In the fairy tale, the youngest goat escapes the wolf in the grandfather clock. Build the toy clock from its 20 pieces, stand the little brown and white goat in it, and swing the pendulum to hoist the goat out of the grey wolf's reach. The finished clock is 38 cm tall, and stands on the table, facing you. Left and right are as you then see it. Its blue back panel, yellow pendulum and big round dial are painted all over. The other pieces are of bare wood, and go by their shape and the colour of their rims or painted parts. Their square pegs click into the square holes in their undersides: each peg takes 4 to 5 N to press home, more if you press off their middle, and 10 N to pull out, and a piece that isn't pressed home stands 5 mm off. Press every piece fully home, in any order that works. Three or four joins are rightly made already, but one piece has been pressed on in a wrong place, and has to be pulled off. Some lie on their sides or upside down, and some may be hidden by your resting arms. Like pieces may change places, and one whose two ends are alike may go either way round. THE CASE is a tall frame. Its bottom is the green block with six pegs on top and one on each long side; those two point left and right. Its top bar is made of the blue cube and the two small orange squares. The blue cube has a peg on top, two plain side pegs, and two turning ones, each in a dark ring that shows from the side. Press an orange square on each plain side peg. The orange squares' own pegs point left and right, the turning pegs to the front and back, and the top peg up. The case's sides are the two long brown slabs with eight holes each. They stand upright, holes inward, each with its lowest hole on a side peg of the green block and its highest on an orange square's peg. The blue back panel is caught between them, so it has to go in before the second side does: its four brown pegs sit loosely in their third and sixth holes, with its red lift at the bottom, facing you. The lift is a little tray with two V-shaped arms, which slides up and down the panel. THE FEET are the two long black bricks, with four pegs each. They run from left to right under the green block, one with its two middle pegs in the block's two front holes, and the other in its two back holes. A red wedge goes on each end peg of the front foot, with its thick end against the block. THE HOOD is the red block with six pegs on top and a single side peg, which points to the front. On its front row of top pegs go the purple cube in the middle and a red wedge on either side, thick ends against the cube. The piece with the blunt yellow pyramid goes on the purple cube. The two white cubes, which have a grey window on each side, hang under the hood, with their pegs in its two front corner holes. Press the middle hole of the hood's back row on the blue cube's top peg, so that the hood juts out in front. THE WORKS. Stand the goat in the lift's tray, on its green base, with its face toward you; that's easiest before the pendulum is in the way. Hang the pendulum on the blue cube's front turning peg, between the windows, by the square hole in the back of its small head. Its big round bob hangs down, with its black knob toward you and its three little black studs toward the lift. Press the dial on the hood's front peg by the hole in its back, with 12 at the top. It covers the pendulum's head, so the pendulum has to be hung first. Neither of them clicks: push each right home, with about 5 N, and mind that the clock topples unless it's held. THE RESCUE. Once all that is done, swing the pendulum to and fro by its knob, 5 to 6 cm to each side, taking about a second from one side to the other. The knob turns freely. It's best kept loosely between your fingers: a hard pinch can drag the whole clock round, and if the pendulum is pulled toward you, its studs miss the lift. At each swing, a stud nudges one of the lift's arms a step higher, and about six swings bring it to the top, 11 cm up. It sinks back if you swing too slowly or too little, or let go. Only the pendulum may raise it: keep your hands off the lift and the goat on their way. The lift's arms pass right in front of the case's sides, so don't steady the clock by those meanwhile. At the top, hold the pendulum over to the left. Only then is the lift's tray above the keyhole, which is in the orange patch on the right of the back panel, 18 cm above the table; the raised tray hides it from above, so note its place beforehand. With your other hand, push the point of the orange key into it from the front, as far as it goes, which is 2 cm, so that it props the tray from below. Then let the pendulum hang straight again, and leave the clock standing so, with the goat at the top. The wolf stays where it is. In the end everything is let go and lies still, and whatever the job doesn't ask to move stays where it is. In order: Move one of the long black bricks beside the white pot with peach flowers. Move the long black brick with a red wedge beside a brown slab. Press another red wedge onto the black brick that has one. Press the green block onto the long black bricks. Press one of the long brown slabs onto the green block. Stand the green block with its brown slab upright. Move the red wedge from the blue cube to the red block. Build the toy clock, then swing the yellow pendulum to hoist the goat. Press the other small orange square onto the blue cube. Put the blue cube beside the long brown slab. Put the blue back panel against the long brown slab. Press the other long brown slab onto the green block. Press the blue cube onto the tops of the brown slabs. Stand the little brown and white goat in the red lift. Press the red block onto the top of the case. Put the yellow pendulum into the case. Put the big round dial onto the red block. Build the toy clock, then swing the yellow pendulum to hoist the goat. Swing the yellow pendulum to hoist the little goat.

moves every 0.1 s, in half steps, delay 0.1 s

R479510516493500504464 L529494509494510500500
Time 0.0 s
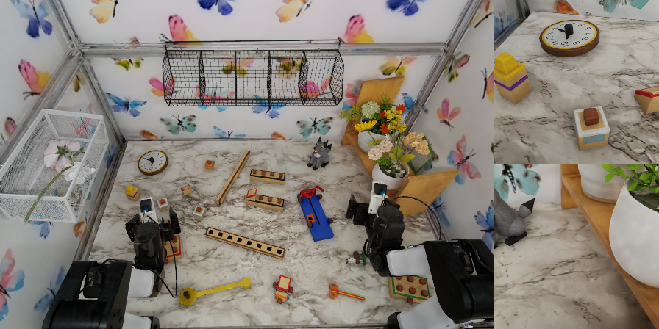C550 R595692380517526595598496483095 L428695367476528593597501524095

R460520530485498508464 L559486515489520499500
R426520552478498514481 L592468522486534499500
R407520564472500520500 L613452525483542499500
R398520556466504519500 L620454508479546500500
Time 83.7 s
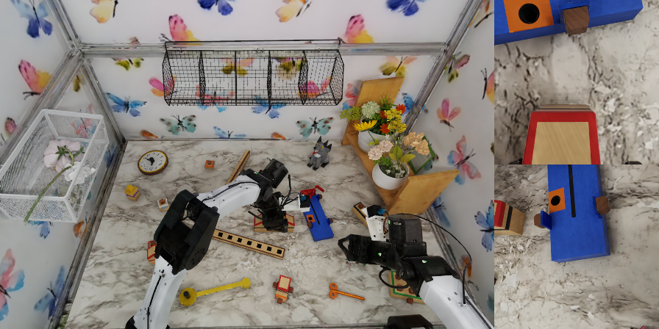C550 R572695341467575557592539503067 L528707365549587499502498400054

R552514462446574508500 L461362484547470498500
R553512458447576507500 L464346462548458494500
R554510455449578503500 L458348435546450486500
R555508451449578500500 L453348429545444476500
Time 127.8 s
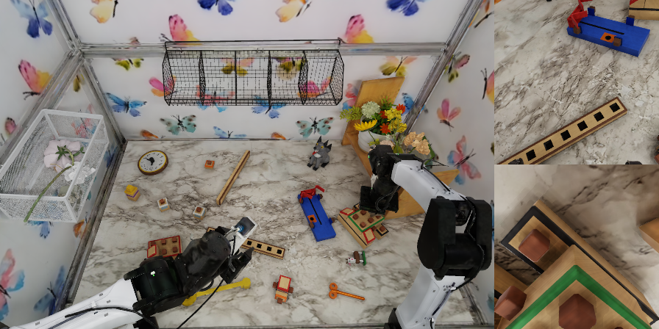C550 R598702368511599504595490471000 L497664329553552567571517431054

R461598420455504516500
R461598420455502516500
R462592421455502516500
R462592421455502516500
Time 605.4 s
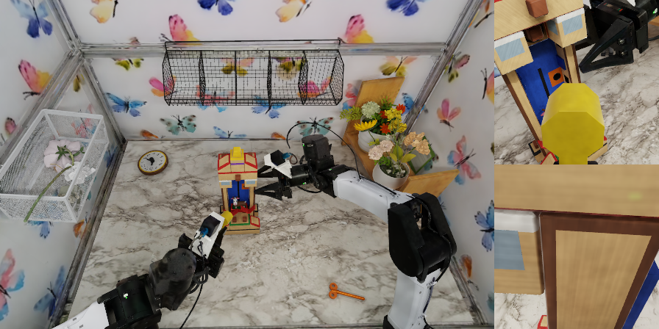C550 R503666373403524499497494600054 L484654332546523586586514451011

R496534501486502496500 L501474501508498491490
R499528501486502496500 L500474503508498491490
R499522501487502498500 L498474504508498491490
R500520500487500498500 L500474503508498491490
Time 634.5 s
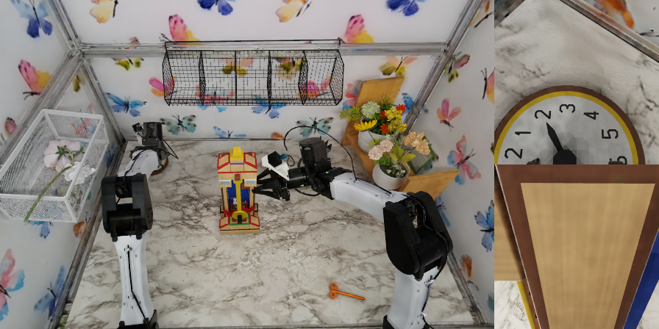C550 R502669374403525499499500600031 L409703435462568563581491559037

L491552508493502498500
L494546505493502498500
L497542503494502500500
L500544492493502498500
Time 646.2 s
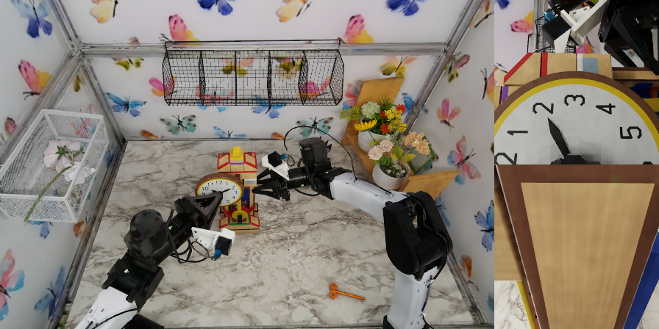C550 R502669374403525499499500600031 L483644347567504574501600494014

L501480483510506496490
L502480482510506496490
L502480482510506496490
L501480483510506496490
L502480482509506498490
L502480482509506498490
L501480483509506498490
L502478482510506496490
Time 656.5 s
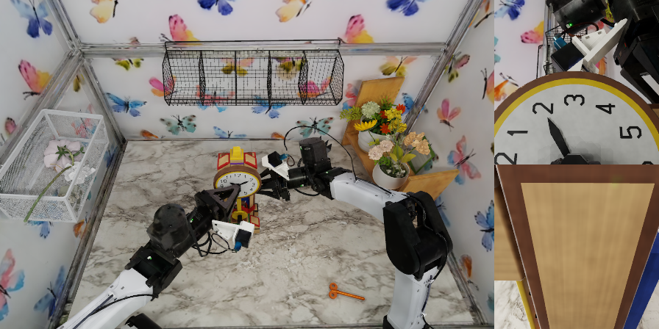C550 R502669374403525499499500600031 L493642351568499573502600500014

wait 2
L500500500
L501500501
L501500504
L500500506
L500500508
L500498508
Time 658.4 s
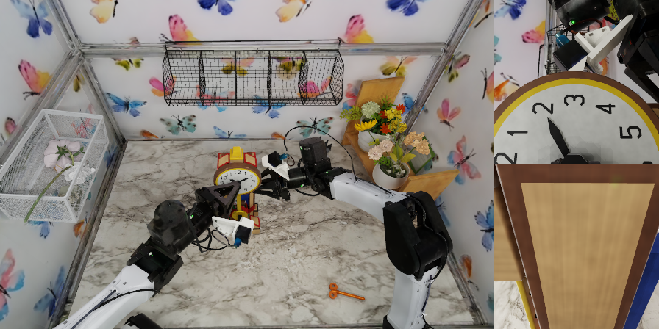C550 R502669374403525499499500600031 L493641353569498573502600500014

R477464435519466518490 L464510540496474501490
R472456418523456523490 L451514547496466501490
R469446402527448527490 L440514553496460501490
R467448403527448527490 L440512550496460501490
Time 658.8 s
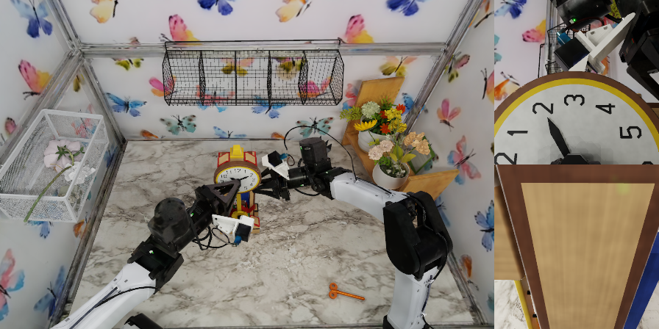C550 R502669374403525499499500600031 L493641354568498573503600500014

R470448406525450528490 L445516549494462502490
R470448406525450528490 L443514548497462503490
R470448406525450528490 L443512548497462503490
R480462435517464519490 L461506532499474501490
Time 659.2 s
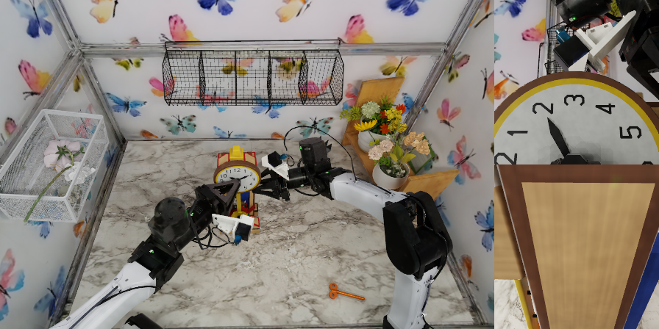C550 R502669374403524499499500600031 L493641355568498573503600500014

R489478464509480510490 L479504516499486501490
R497490484504490504490 L493502504500494500490
R505500506499502499490 L505502493499504501490
R505500503 L503502495
R504500502 L503502495
L502502496
L502502496
L502502496
L502502496
L502502496
L502502496
L502502496
L502502496
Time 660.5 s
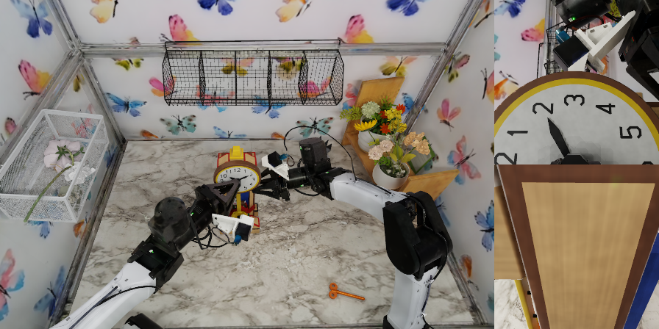C550 R502669374403524499499500600031 L493641355568498573503600500014

L503502497
hold
hold
hold
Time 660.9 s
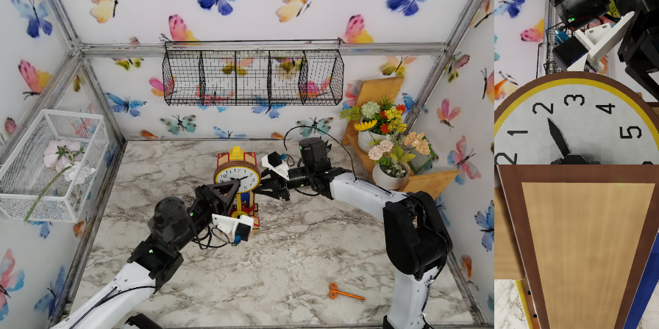C550 R502669374403525499499500600031 L493641354568499573503600499014

L501502499500500500520
L501502499500500500520
L500502500500500500516
hold
hold
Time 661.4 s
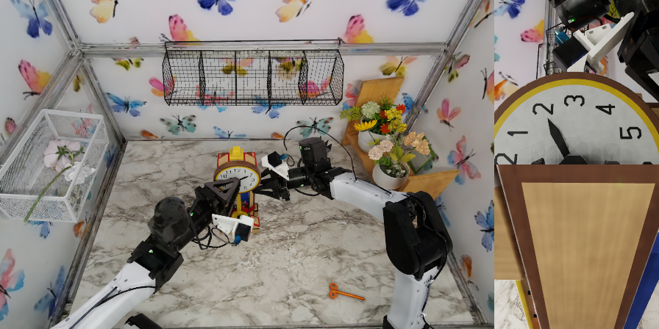C550 R502669374403525499499500600031 L493641354569499573503600499032

hold
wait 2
L482512486
L469522474
L468528473
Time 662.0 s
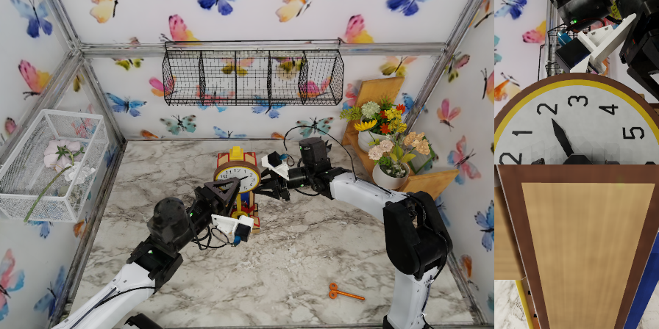C550 R502669374403525499499500600031 L492640353569497573503600501032

L469536474
L476542482493500507500
L476544482491500505500
L480542483491500505500
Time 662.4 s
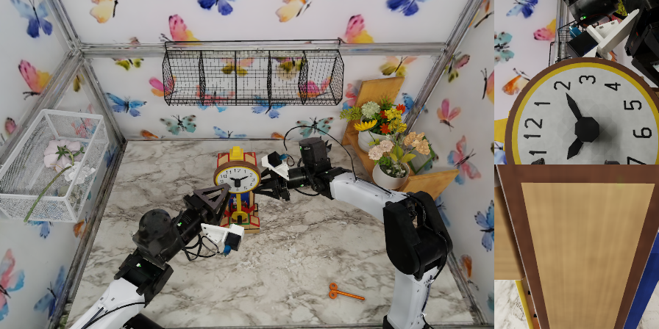C550 R502669374403525499499500600031 L487640348568494573505600504032

L485542489491500505500
L493526495490500506500
L499512499490498506500
L501510501491498505500
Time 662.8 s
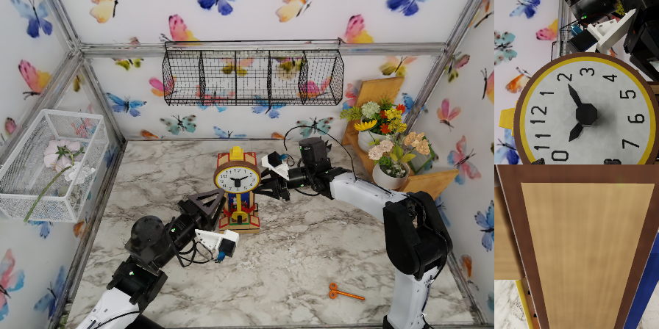C550 R502669374403525499499500600031 L485640346569494572505600504032

L500506503494498505500
L498510504496498504500
L498510504
L498508504
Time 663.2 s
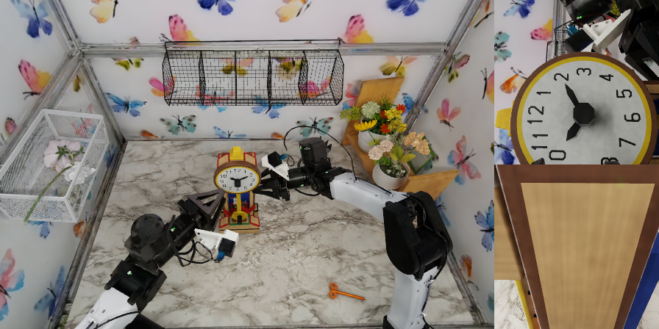C550 R502669374403525499499500600031 L485640345569496572504600502032

L498506504
L500504503
L500504503
L500504503
L498504504
L498504504
L498504504
L500506503
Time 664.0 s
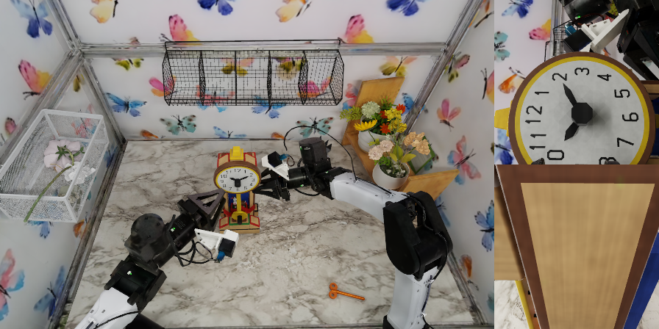C550 R502669374403525499499500600031 L485640345569497572504600501032

L500504503
L500504503
R500500500500500500530 L498504504
R500500500500500500530 L498504504
R499500501501500501521 L500504503
L500504503
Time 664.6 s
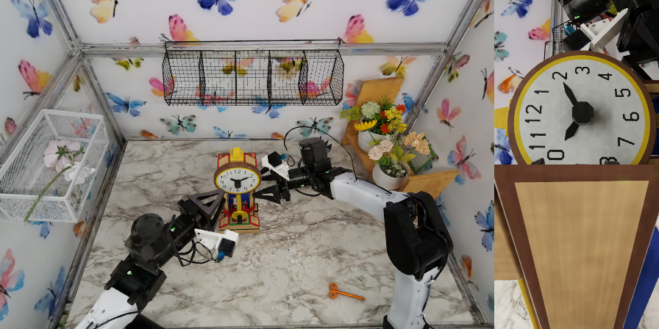C550 R503669373403525498499502600060 L485640345569497572503600501032

R498500504 L500504503
R498500504 L498504504
R498500504 L498504504
R498500504 L498504504
R498500504 L500504503
R498500504 L500504503
R516486497 L500504503
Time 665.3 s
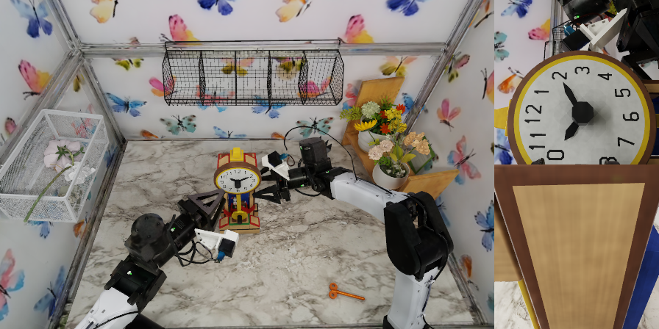C550 R503669373403525498499502600060 L485641345569497573503600501032

R533472489 L500504503
R549468489 L500504503
R555472486 L500504503
R553488488 L498502504
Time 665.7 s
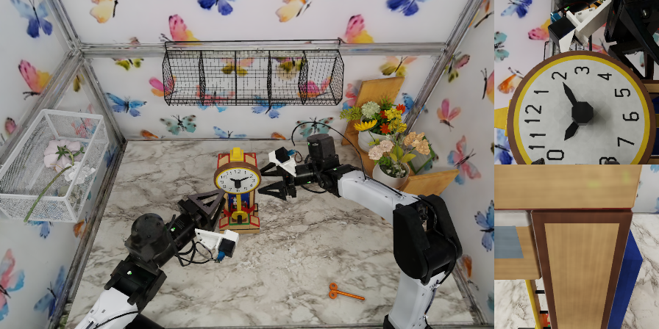C550 R508663374403523501500499600060 L485641346569497573503600501032

R550500490493496495500 L500504503
R532508491493496495500 L500502503
R527500492497496497500 L500504503
R525496492 L497502503
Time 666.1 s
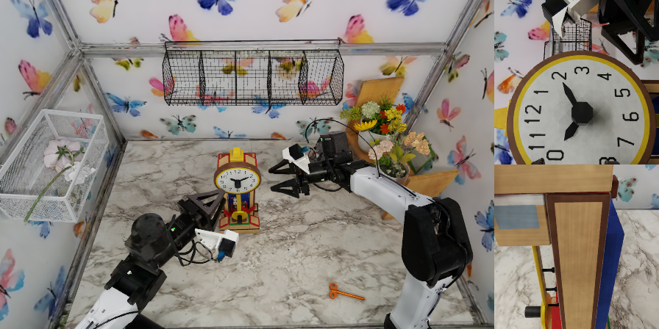C550 R515662374403524501501500600060 L485641346569497573503600501032

R527490492 L497502503
R522488494 L500502503
R513496497 L501502501
R503504497
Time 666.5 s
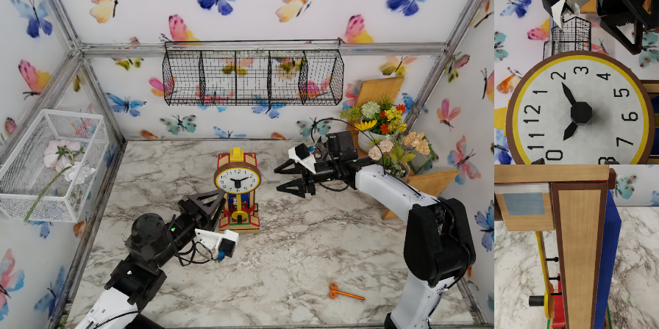C550 R519662374403525500501500600060 L485641346569497573503600501032

R500512500 L497502503
R500518503
R500522506
R501524507
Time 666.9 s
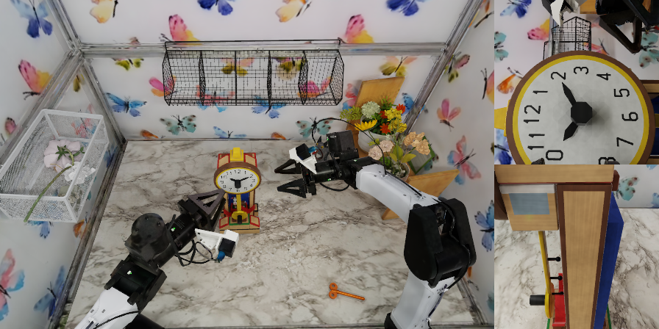C550 R519662373403524500500499600060 L485641346569497573503600501032

R500524506
R500524506
R500524506
R500524506
R498524504
R497524505
R497524505
R497524505
R497524505
R497524505
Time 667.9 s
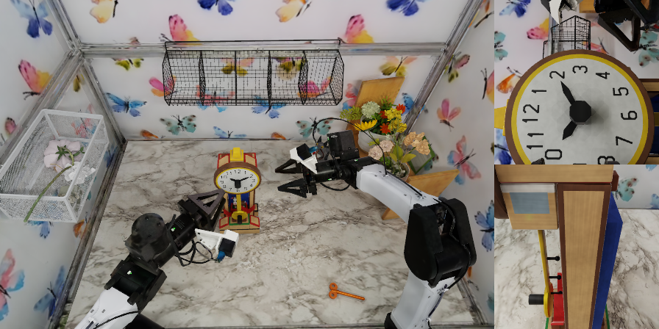C550 R520662374403524500500498600060 L485641346569498573503600501032

R498522504
R500514503
hold
hold
